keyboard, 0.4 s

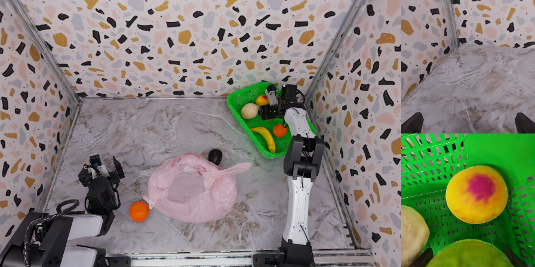R 327 889 732, -19 78 60, 96 3 27, 74. L -356 802 408, -39 18 90, 92 9 38, 94. Camera 924, 1 83 56, 100 -1 0

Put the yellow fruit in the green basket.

-
